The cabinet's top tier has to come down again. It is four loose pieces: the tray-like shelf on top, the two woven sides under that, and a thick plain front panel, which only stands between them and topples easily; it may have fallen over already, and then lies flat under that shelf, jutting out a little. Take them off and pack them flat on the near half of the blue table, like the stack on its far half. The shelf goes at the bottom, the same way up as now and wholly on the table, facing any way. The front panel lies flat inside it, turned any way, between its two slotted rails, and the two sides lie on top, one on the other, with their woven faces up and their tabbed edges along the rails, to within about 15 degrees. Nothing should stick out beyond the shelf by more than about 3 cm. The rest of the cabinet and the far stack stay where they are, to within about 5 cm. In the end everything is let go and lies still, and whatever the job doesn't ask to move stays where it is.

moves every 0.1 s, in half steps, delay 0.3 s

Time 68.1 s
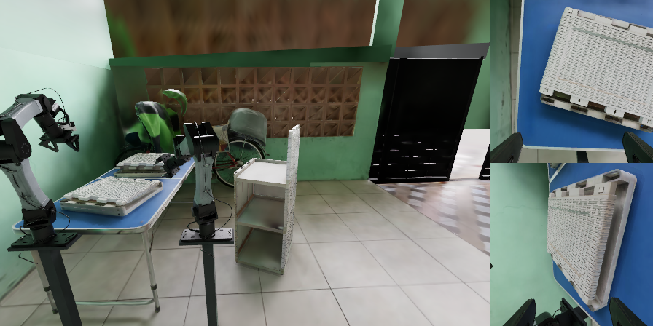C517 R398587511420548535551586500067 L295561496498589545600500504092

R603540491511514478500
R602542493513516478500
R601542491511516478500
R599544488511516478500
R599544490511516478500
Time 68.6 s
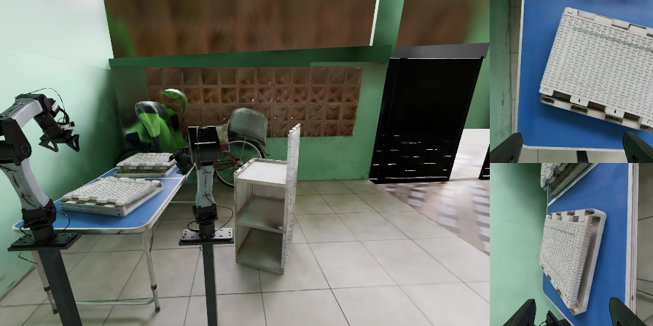C517 R417584514428547551557582506067 L295561496498589545600500504092

R597546488509516480500
R596548486507516479500
R592548485507516479500
R588548484508514481500
R587548481507514481500
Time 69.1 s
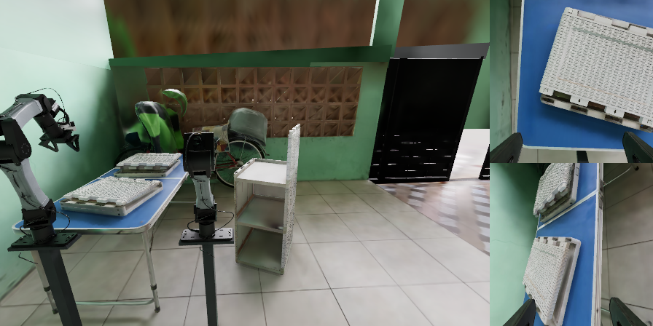C517 R435582516441545567566575508067 L295561496498589545600500504092

R585546481507514481500
R580540482508512481500
R580542482508512483500
R580542482508512483500
R576544481506514483500
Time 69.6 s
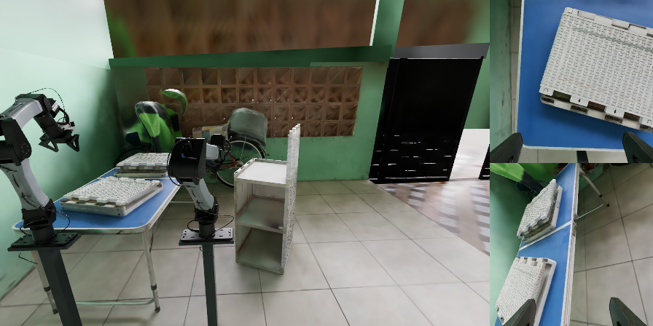C517 R455582517458541581576565507067 L295561496498589545600500504092

R575542479506512483500
R575542479504514484500
R574542481504514484500
R574544481503512486500
R574548481501512488500
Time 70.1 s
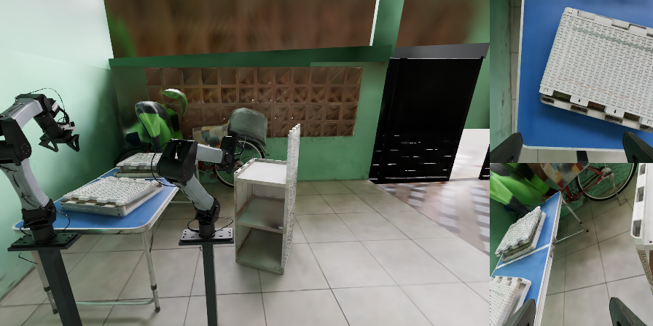C517 R476579517478533592585552502067 L295561496498589545600500504092

R572552480500512490500
R571550480500512490500
R571550478498514491500
R571550478498514491500
R571548478498512491500
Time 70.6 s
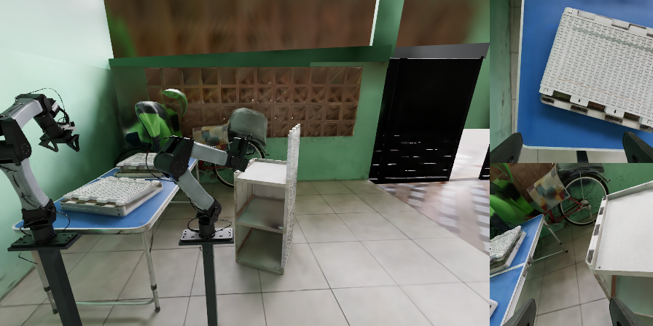C517 R494577516493525597592540496067 L295561496498589545600500504092

R573548478498512491500
R572546480497512493500
R572538480500512492500
R574532481500514490500
R576526483500514490500
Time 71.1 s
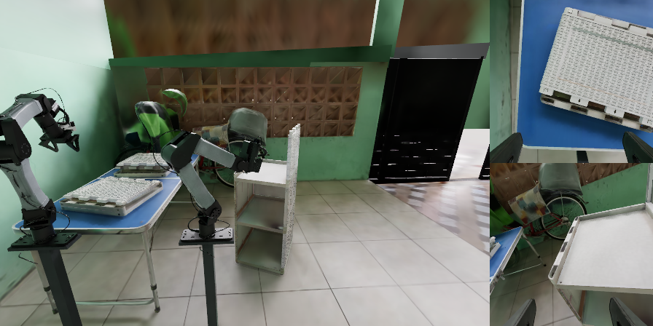C517 R512577513508519598595528487067 L295561496498589545600500504092

R579520486500514490500
R581518486500512490500
R581520486500512490500
R580522490502512490500
R582524493502512490500
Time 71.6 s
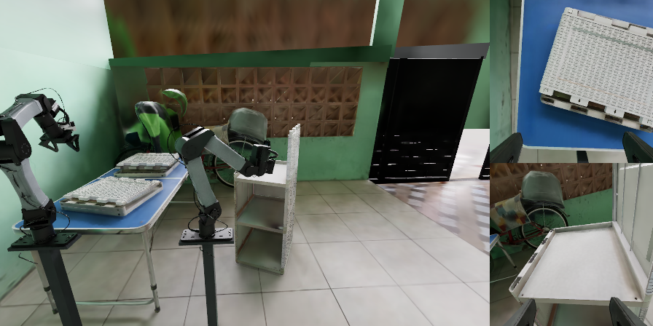C517 R530576511521511597596516477067 L295561496498589545600500504092

R584526493499514494500
R555530492498510501500
R550528497498510501500
R549526501498508500500
R555528503498510501500
